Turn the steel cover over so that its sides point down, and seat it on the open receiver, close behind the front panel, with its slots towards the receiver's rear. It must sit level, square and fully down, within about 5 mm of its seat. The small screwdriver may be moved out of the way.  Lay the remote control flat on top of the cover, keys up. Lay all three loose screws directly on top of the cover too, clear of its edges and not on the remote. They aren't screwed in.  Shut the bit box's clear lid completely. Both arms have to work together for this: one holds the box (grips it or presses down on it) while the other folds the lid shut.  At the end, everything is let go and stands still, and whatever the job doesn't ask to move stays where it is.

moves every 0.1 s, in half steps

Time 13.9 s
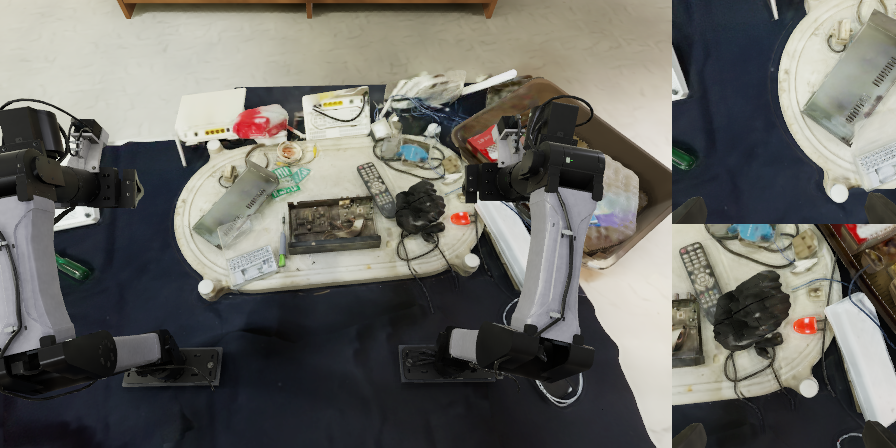C562 R572654354498589546600501501092 L394653350498587549600501503092

R484506503502494501460 L505508498501498498460
R466512507503488503460 L511516493501498498460
R440520513505478504460 L517526489501496496460
R421516519511470506460 L522524487504494495460
R423508519516470508460 L520516490508494496460
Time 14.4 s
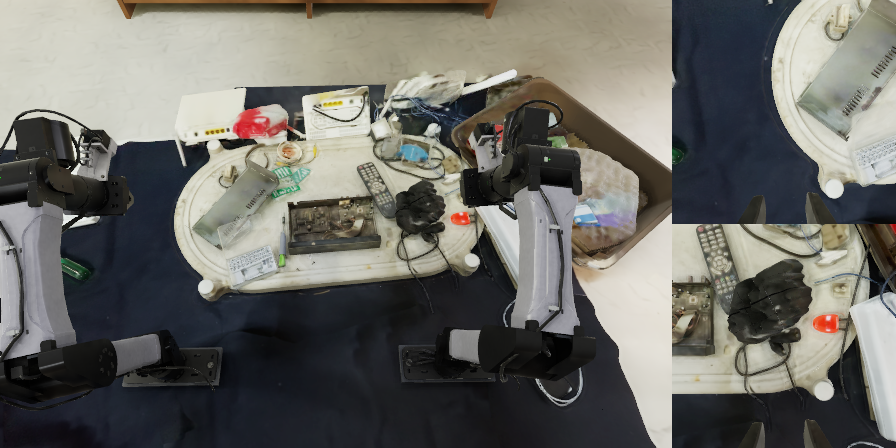C562 R564661355492591541599503513016 L396659348500589546600498504016

R421502519520470509475 L520518490508492494475
R418500522522470510493 L522524491508490494494
R411502523521466512500 L525528490506490494500
R408504525521466512500 L527528490506490494500
R408504525521466514500 L524528492509488493500
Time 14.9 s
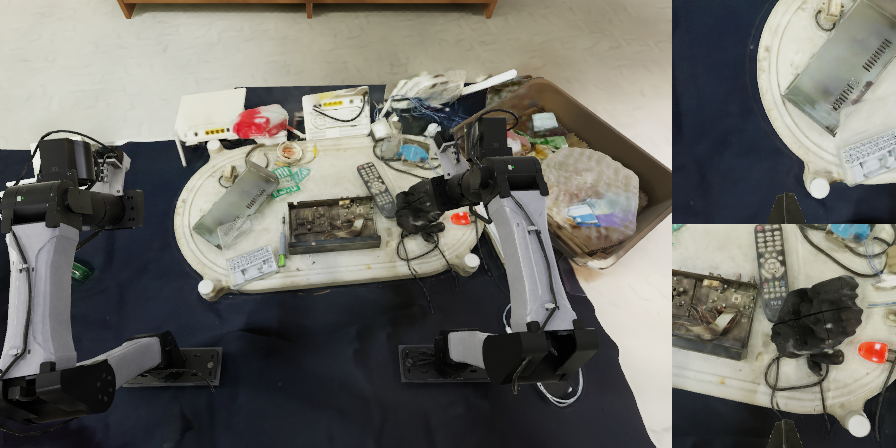C562 R548667357479589542594507532000 L401666345502588547600494507000

R408502525521464512500 L522528491509488493500
R406502526521464514500 L522528491509488493500
R405504528521462514500 L524528494508488494500
R405508528519462513500 L524528494508488494500
R405514530517462512500 L524530494506486494500
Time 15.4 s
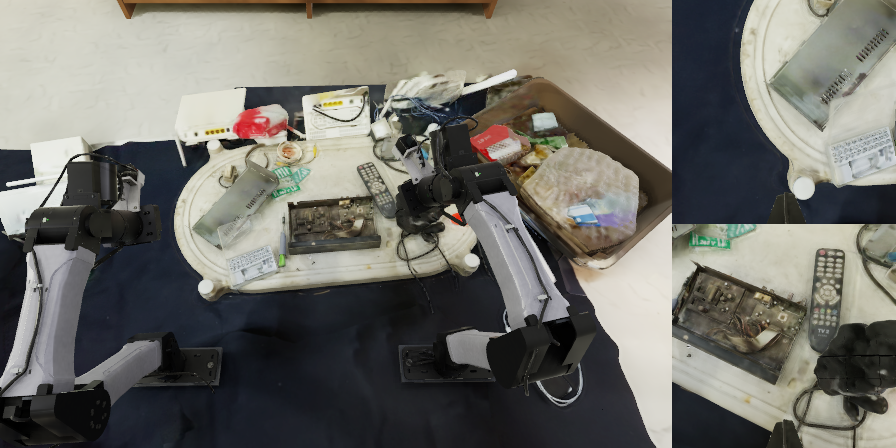C562 R532671359465584541585509552000 L407674341504588547599489512000

R402518531514462514500 L522530493509486493500
R403518529514462514500 L522530493509486493500
R403516529516462514500 L522530493509486493500
R401516528516462514500 L523528495509486493500
R401516526516462514500 L521528495507486492500
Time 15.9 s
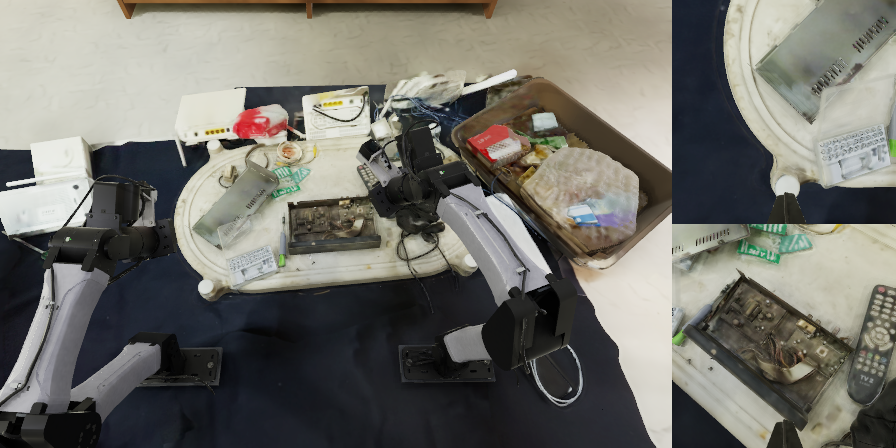C562 R517678363454581536572511568000 L412681338506588548598485516000

R400516526514460515500 L521530495507486492500
R398518523514460515500 L522530493507486492500
R398516523514460515500 L522530493509486493500
R396512524515458516500 L522530493509486493500
R395506526517458517500 L521530495509484493500
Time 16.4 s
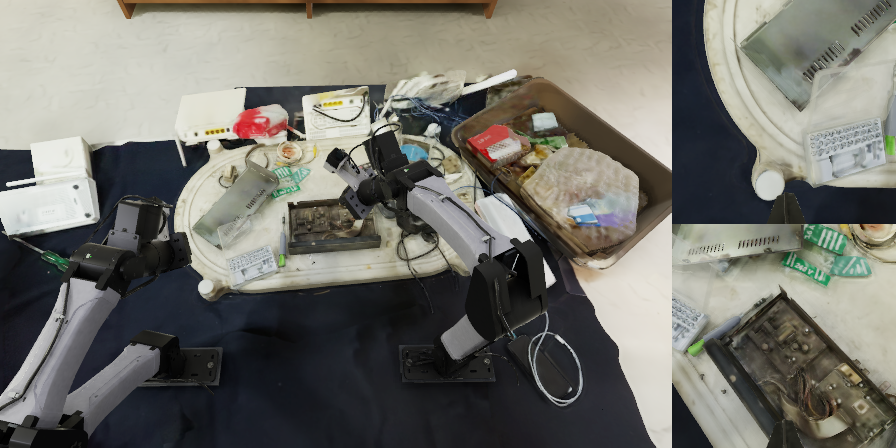C562 R499688365443579524553513584000 L418690334508587548596480521000

R396496529519460519500 L520532497507484492500
R392490529520458520500 L520532497507484492500
R392488529520458522500 L520532497507484492500
R393490528518458521500 L521530495509484493500
R393496526518458521500 L521530495510484491500
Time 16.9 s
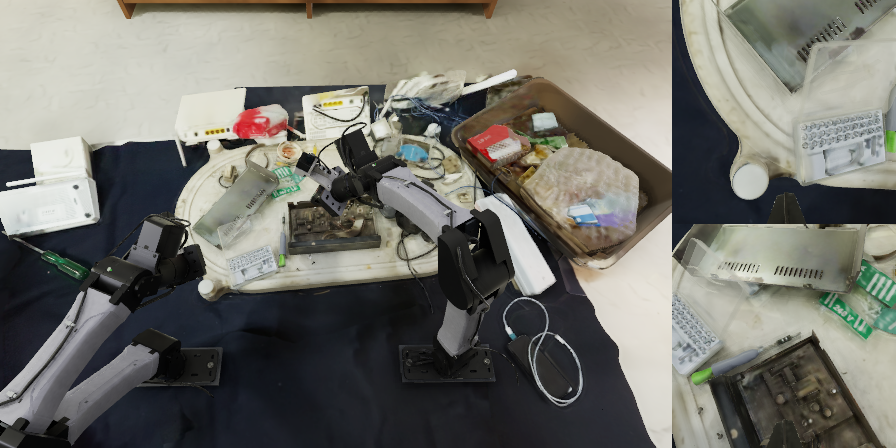C562 R482694369434574514533511594000 L423698331510587548594476525000

R393498521516458521500 L520530497510484491500
R393498519516458521500 L518530496510482491500
R394500517515458518500 L520530497508484490500
R395502516515456518500 L520530497508484490500
R397504514513456517500 L520530499508482490500
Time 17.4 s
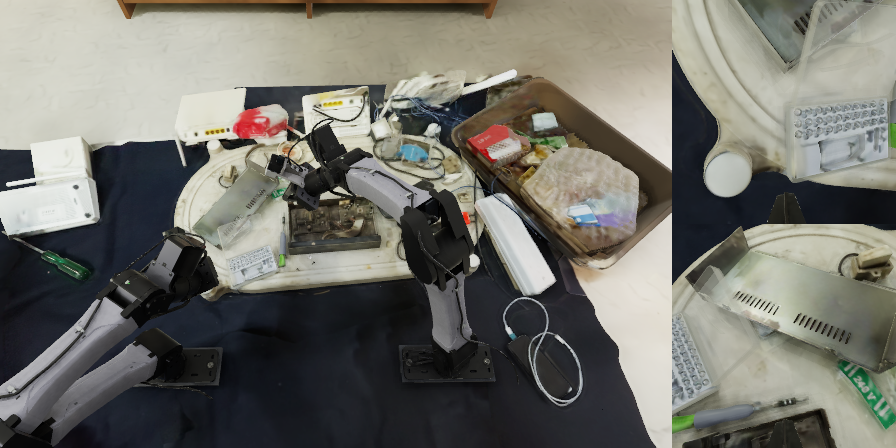C562 R464699375428569503510506599000 L428706328511586549591471530000

R407508505509458516500 L517526500509484493500
R422510498504464512500 L514518503509484493500
R438510489500468511500 L509512505508486494500
R450508486499472508500 L506510506508488494500
R459506485497476508500 L505510504508490496500
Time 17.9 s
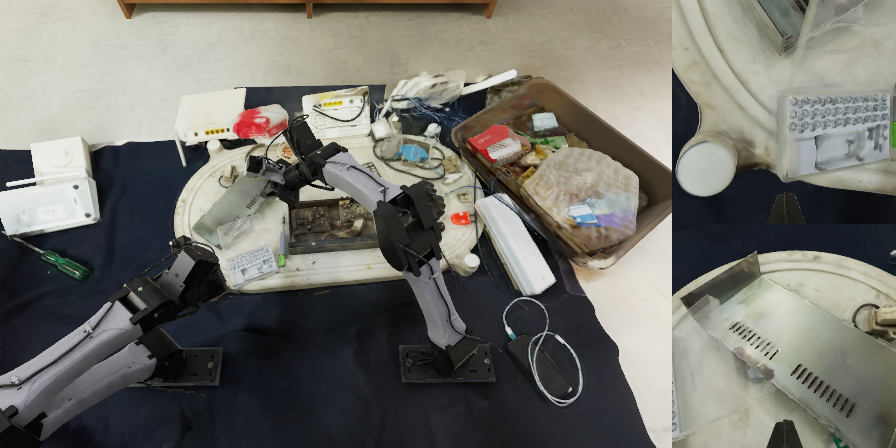C562 R451702378424565495493500600000 L431710326512585550588467534000

R469504485496480505500 L501506504507492498500
R474504482496482505500 L501504504507492498500
R476504483494484504500 L501504504506492500500
R474506484494484504500 L501508503506494500500
R474508484494484504500 L501508503504494499500
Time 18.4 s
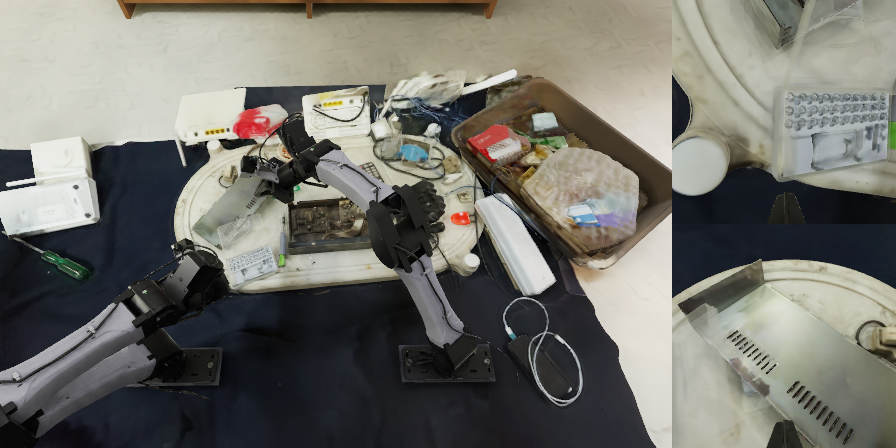C562 R447703379423564491487498599000 L433711326513585552587465535000

R474510482495484502500 L499508502504494499500
R477510481495486502500 L499508502504494499500
R481506481493488502500 L499506504506496502500
R488504481493490502500 L496504505506496502500
R490500481492490504500 L496500505506496502500
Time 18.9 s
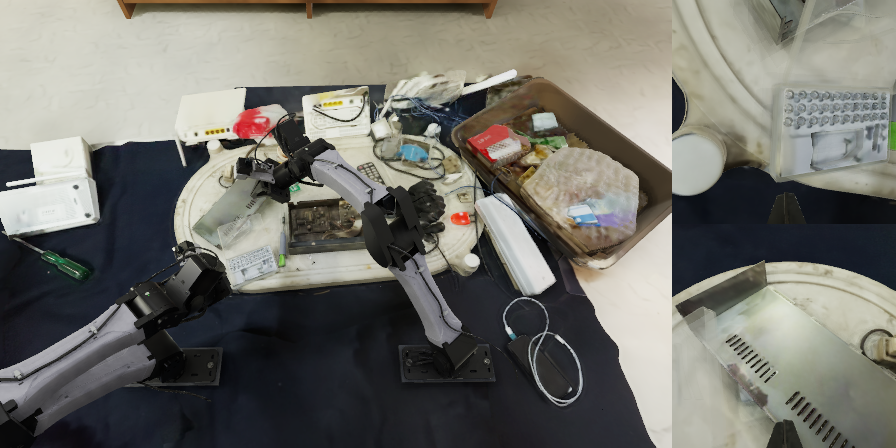C562 R445704379424564489484498599000 L434712326513584552586464536000

R492500482492492504500 L494500504
R492500482492492504500 L494502504
R491502484493492502500 L494502504
R492502487495494502500 L495502502
R496502488496496501500
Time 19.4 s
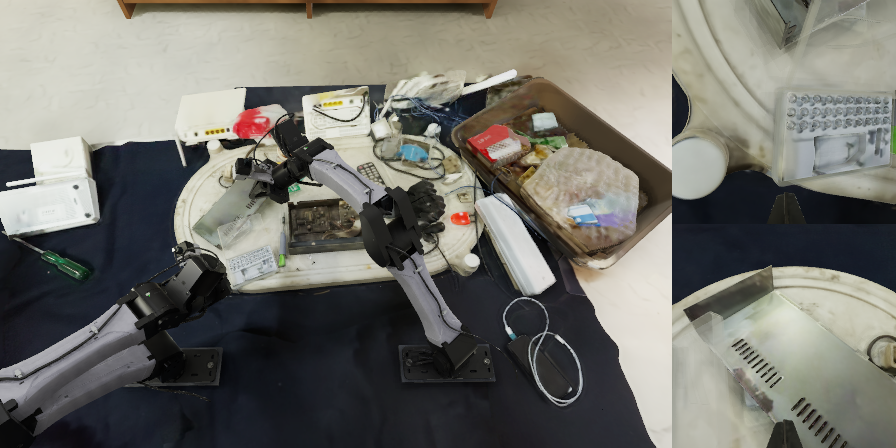C562 R444704377423562485481500598000 L433713326512584554586464537000

R499502491
R499502496
hold
hold
hold
R498514499 L502518507497500501514
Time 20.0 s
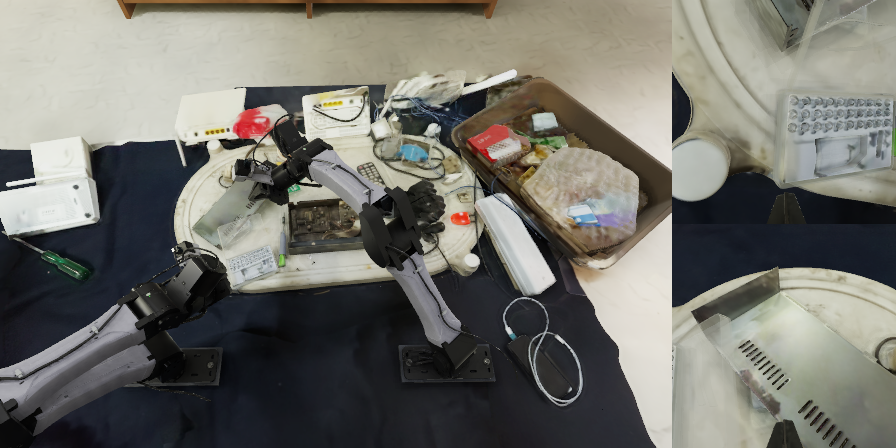C562 R444704376423562484480501598000 L433713327511583554586464537001

R497526497 L504536514497500501512
R494538494 L503542516500500500509
R492548493 L505542517
R492532499 L507520515
R492526504507500505500 L510512514504502495500
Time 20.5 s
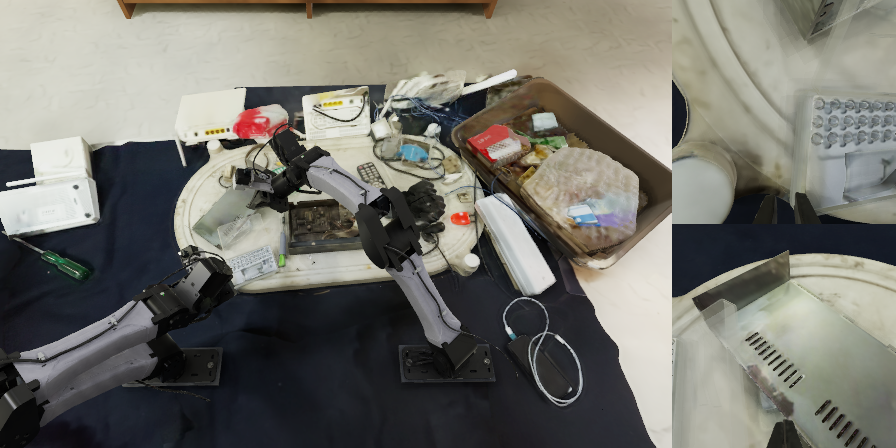C562 R443710374425563482479503598000 L432721328509584553586467539012

R491524507507502505500 L507508509
R494528506505502504500 L505512504
R494520506505502504500 L502510501
R494520504 L502508501
R495524502 L501508498
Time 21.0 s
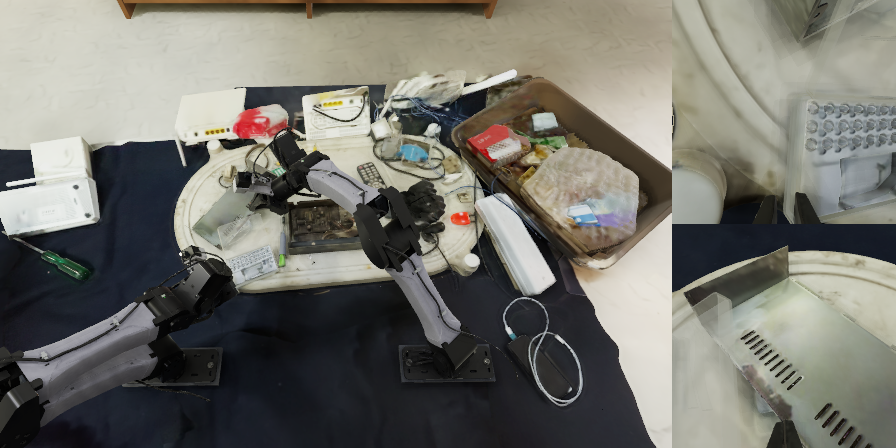C562 R443712374424562482479502598000 L433722329511583555585464538012

R495526502 L499512496
R493526502 L496516492
R492522504 L493516491495502502500
R497520503 L491516488494502504500
R498516506 L489518488492502506500
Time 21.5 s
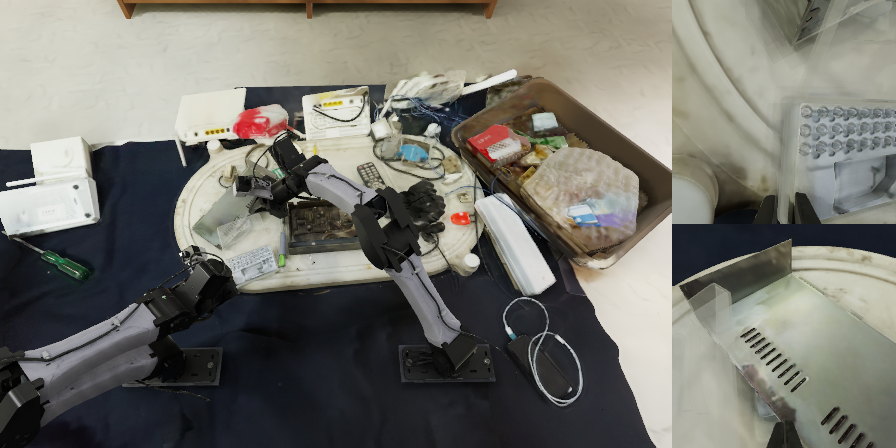C562 R442715373424562482478501598000 L434722329512581557585462537012

R498512506 L490518486492502506500
R498510506 L489516488492502506500
R498512506 L489514488492502504500
R499510504 L489514488492502504500
R501506504 L492514487492504504500
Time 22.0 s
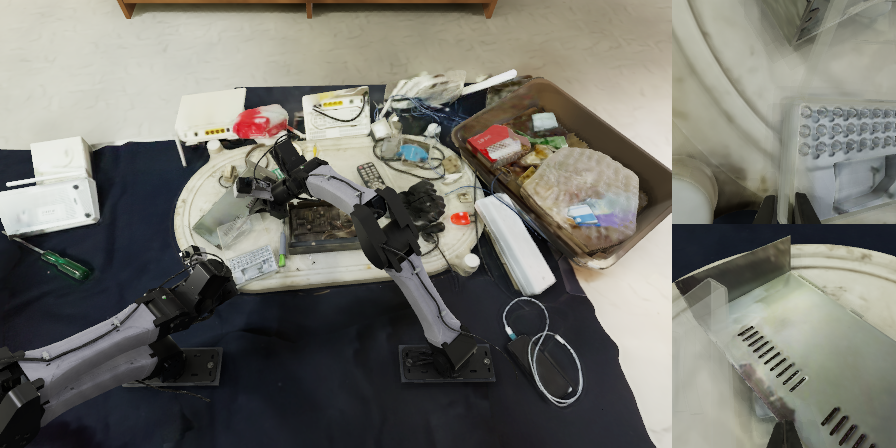C562 R442716373423562483478500598000 L434722330512581557585461537012

R501504504 L492514487492502506500
L492514487492502504500
L494512487494502504500
L493512489494502504500
L493512489494502504500
L493512489494502504500
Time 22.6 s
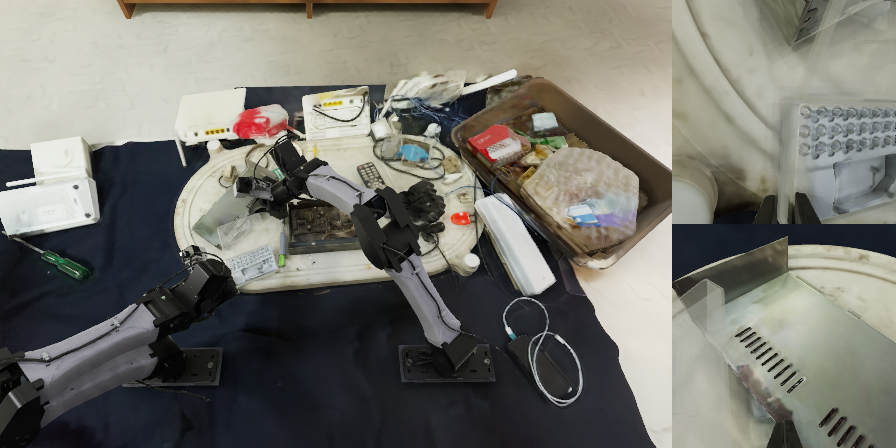C562 R442716373423561483479500598000 L434722330513581557585461536012

L493510489494500504500
L493510489494500504500
L493512489494500504500
L493512489494500504500
L493512489495500502500
L493512489495500502500
R508490477 L493512489495500502500
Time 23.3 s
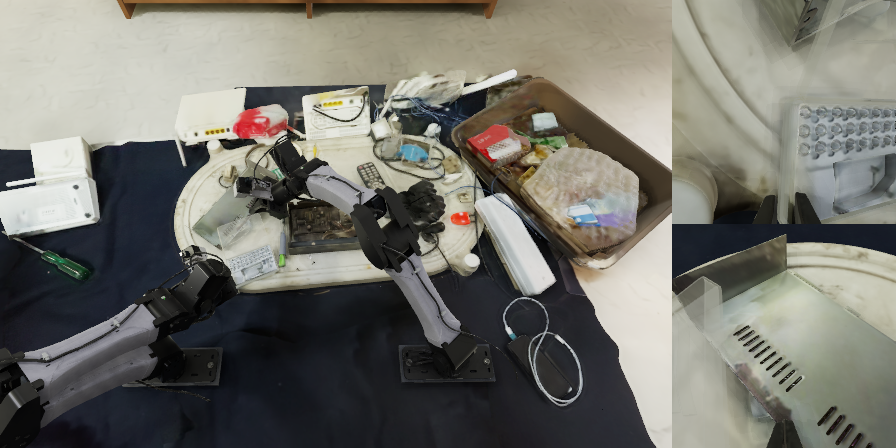C562 R442717373423562484479500598000 L434722330513581557585461536012

R515480457 L493512489494500504500
R521458440 L493512489494500504500
R515410433504496506500 L493512489494500504500
R507384439511498512500 L493512489494500504500
R506386441514498515500 L493512489494500504500
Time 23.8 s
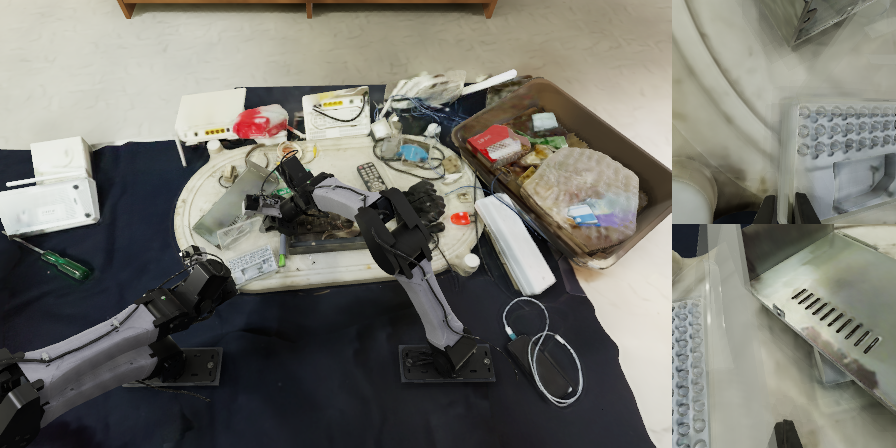C562 R449721362428566480480508598000 L434722330513581557585461536012

R508404435514498515500 L493510489494500504500
R508418435514498515500 L493510489494500504500
R509434438514498515500 L493512489492500504500
R510446442512498515500 L493512489492500504500
R509464444511498512500 L493510489494500504500
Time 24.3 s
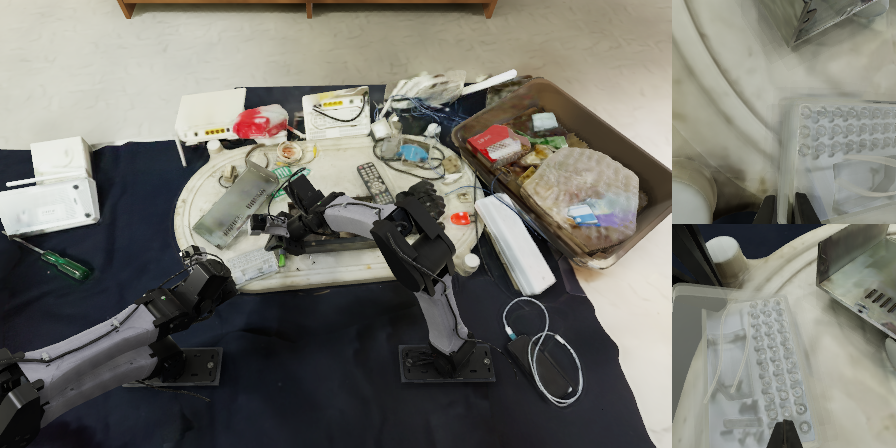C562 R455718346427566480479506598000 L434722330513581557585461536012

R509478450511500512500 L493510489494500504500
R503484467512502513500 L493510489494500504500
R500486483512502513500 L493510489494500504500
R498498487507500509500 L493510489494500504500
R501510485505500504500 L493510489494500504500
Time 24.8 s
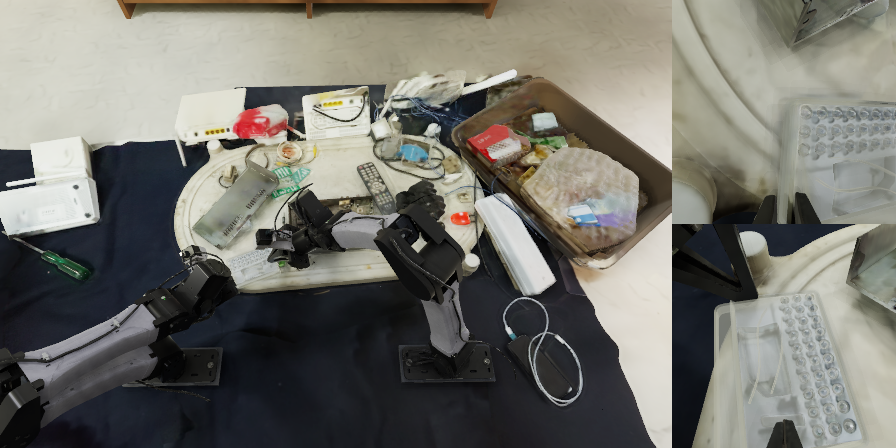C562 R456719341423562483479501598000 L434722330513581557585461536012

R502508484 L491510490494500504500
R503508484 L491510490494500504500
R506508483 L493510489494500504500
R508508484498500495500 L493510489494500504500
R508488484498500495500 L492486476494500504500
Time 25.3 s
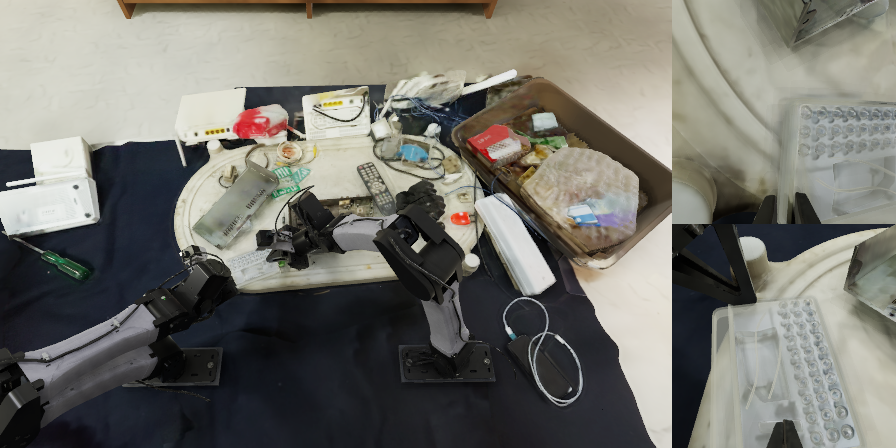C562 R456719341422560484479498598000 L434722330513581557585461536012

R509468482496500492500 L489462464492500504500
R508450484496500492500 L487438453492500504500
R509428486498500495500 L491418454
R504430495 L505418485505494493500
R499432504 L513428511513492488500
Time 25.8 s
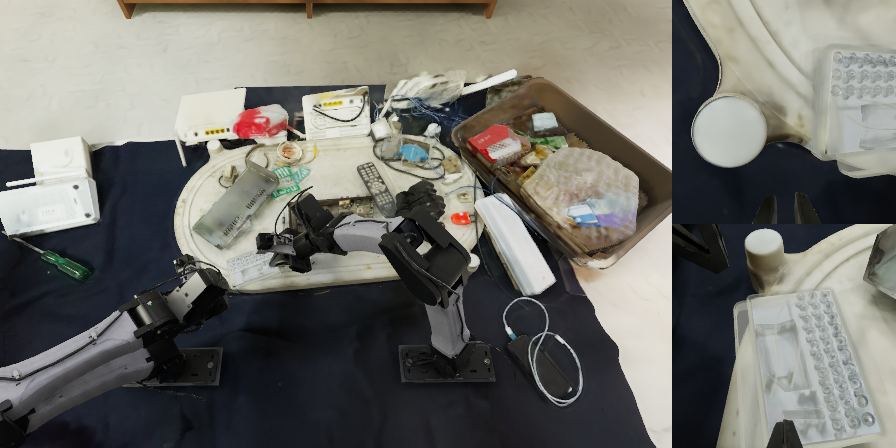C562 R458718337426564481479504598000 L430718318509588547589472537012

R490438509506500506500 L513446524517490487500
R487438512507500509500 L518448532520492486500
R486436514509500510500 L527444537523492483500
R484434515509500512500 L530442540526494482500
R485440514509500512500 L527446537523494483500
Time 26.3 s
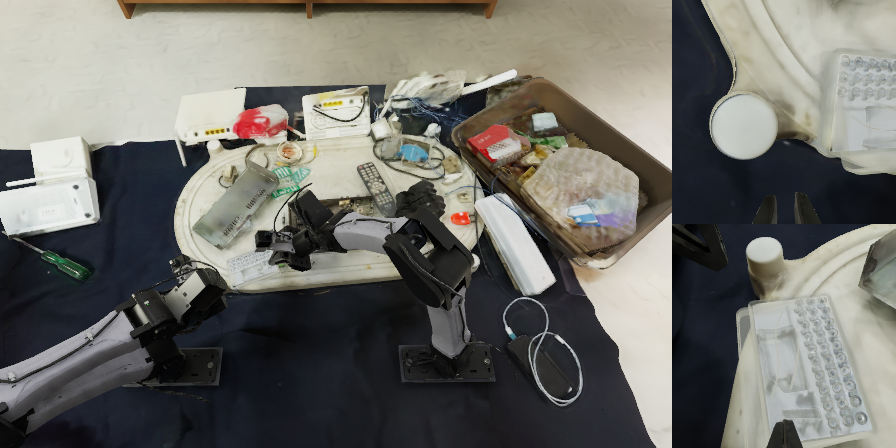C562 R457714338425564482479502598000 L429716318507588547588472539012

R490460509506500508500 L522460529517496487500
R497486501 L518476521512498489500
R503504499 L514486515508500494500
R503506497 L510494508
R501506498 L507498505
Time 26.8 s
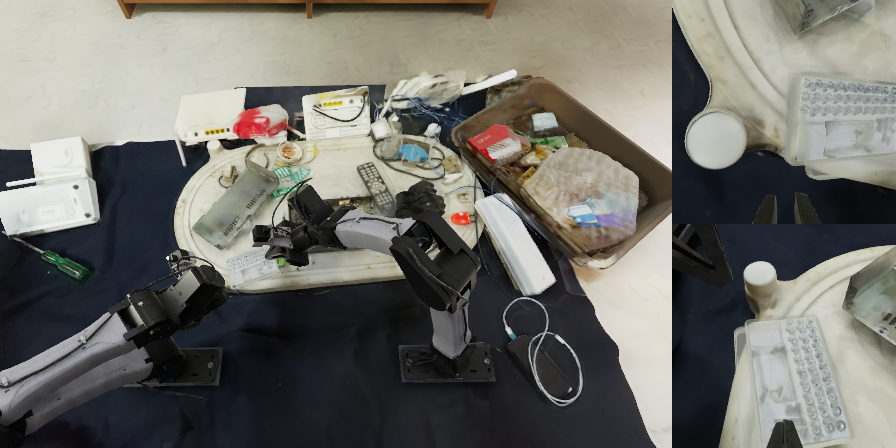C562 R456710339424562484479499598000 L432712322511583554585464538012

R501506498 L504500501
R501506498
R501504498
R501506498
R501504498
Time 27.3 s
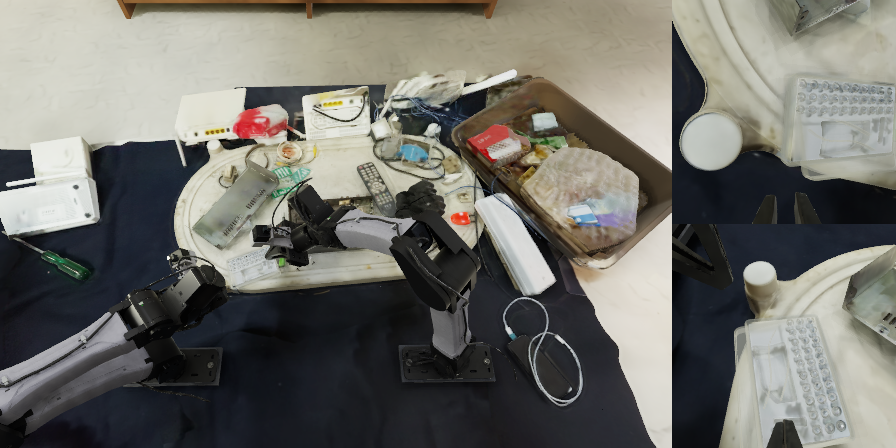C562 R457710339424562484479500598000 L432712322511583554585464537012

R501504498
R501504498
R520498516497510497540 L489496513489498494528
R537492534494520492540 L480490527481494489528
R557484548491530488540 L473486539472494484515
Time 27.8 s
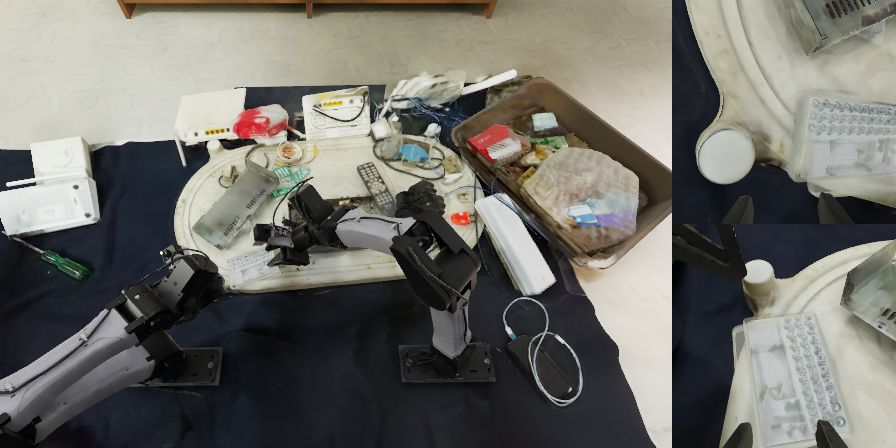C562 R457710339424563484480501598038 L429711324509585552582464544039

R573476564493538485531 L486484540469504479500
R570474561496538486524 L501488528472514477500
R570476559495538483509 L504488529473516474500
R573482558494540481500 L502486530471514473500
R570488555494536481500 L501486526473512474500
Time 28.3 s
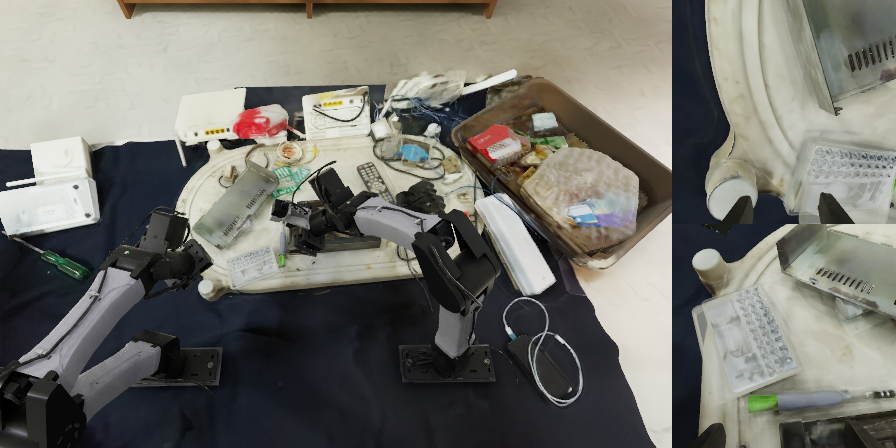C562 R469706351426568497504508600070 L421708336513592536574467559039

R573484562494540481500 L496490522471510473500
R573478569496542482500 L495496515466508471500
R564472563500538483500 L493500508467506473500
R567472568500540483500 L493500508465506473500
R571476570500540483500 L493500508462504469500
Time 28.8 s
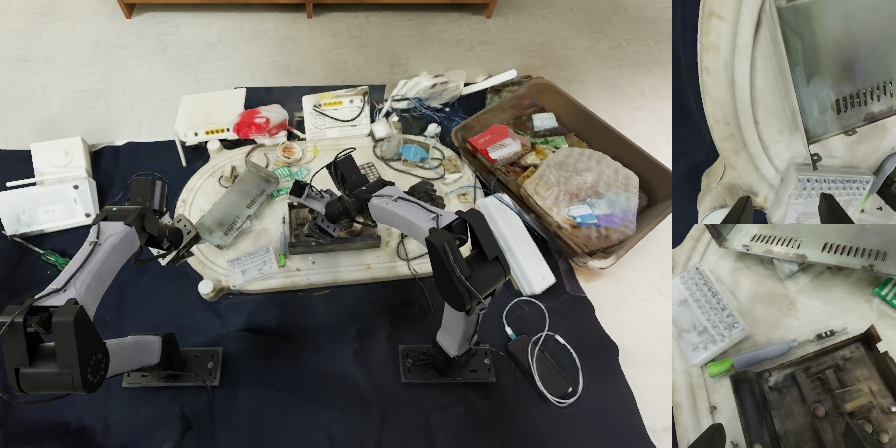C562 R480705361434574508526513596070 L416707347522595523569468565039

R566480564500536483500 L495502502464502470500
R572486566500540483500 L495506502462500469500
R576490567498542482500 L496506499461500467500
R568494560498538482500 L498506499462498469500
R572498566498538482500 L496508499461496467500
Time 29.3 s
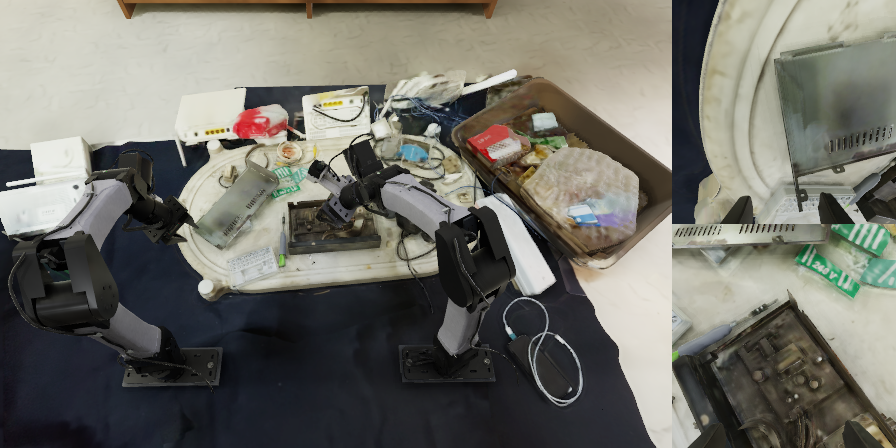C562 R491703371442579519546513588069 L410709356531595509563473573039

R575508569497540480500 L497506497457496466500
R570516561494536481500 L497504497461496467500
R577528564493540478500 L499504491463496468500
R581538565489542477500 L504498482461496467500
R575536558489538477500 L509494480464496470500
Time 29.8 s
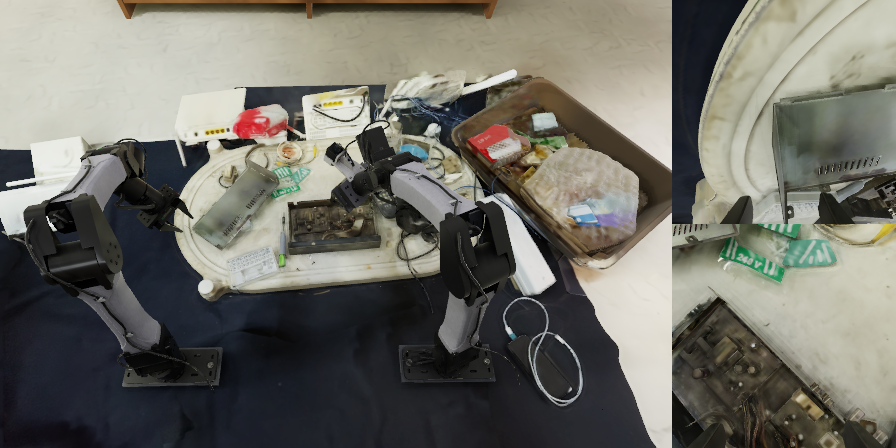C562 R502703382453583528564511576069 L404712364540592497558478578039

R578534562489540477500 L515492469471496475500
R582532563489542477500 L524490457475498476500
R575532557491538478500 L524486456478498477500
R576534555491538478500 L522488461481498481500
R574534548491536478500 L522490463481498481500
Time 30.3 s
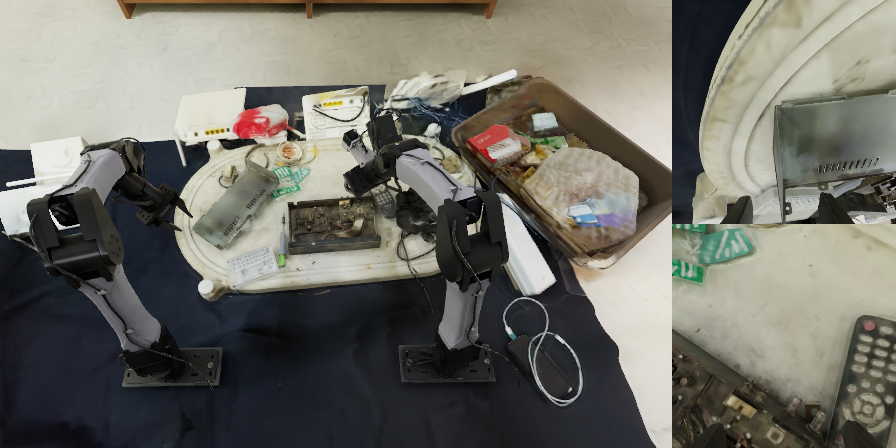C562 R512705392465588533579509561069 L404712364542590493557480580039

R569532546490532480500 L521492465483498481500
R564530540492530480500 L518492466485498484500
R554528528492524482500 L514494473487498489500
R548528521493520485500 L510496478488498492500
R544526520493518485500 L508498484491500495500
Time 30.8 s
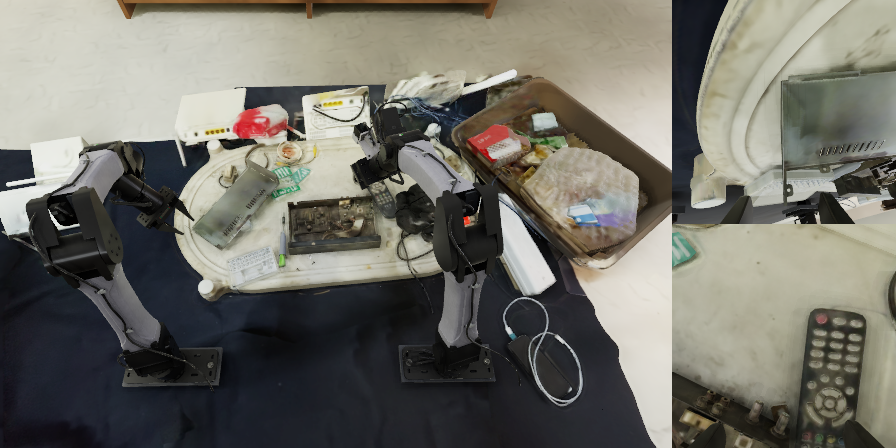C562 R518707398473590534586507550070 L406711361549586488555480581039

R543526522495516485500 L504502489
R543526522495516485500 L500500494
R543526522495516485500 L499502497
R541524521495516485500
R541524521495516485500
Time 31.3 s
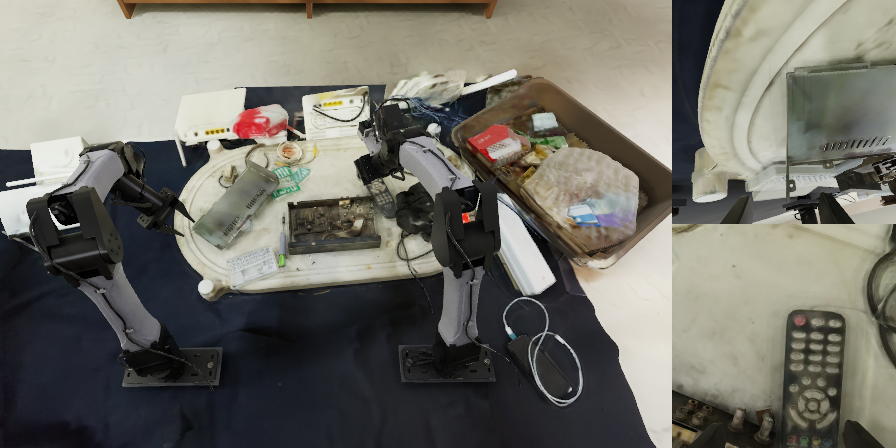C562 R521707400477591534589506545070 L407710360550586487555481581039

R537524515494512487500
R535524510494510487500
R531524507496508488500
R529522508496508488500
R527522508496508488500
